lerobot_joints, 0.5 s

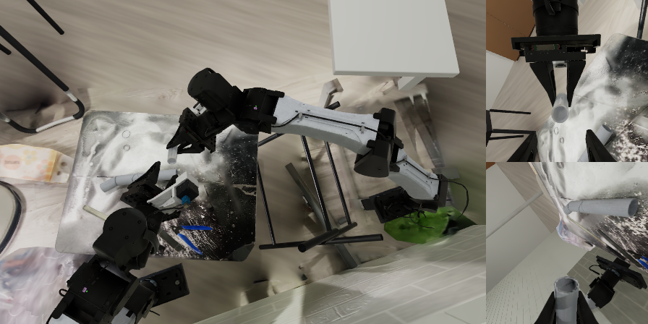R joints 54 147 141 -28 -36 106, 314 194 189, -8 88 -46, -59 -41 -69, 20. L joints -45 48 37 -18 -17 43, 249 221 227, 80 -39 -46, -59 -39 -71, 50. Camera 101 90 749, 22 -7 -97, -32 -95 0
{"right_j1.pos": 53.8, "right_j2.pos": 147.1, "right_j3.pos": 140.6, "right_j4.pos": -28.4, "right_j5.pos": -35.8, "right_j6.pos": 106.1, "right_grip.pos": 21, "left_j1.pos": -45.2, "left_j2.pos": 48.4, "left_j3.pos": 36.9, "left_j4.pos": -17.5, "left_j5.pos": -17.1, "left_j6.pos": 43.3, "left_grip.pos": 52}

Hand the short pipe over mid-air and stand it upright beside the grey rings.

{"right_j1.pos": 53.7, "right_j2.pos": 146.6, "right_j3.pos": 139.9, "right_j4.pos": -28.4, "right_j5.pos": -35.8, "right_j6.pos": 106.0, "right_grip.pos": 14, "left_j1.pos": -42.7, "left_j2.pos": 55.8, "left_j3.pos": 36.9, "left_j4.pos": -9.2, "left_j5.pos": -14.5, "left_j6.pos": 44.9, "left_grip.pos": 52}
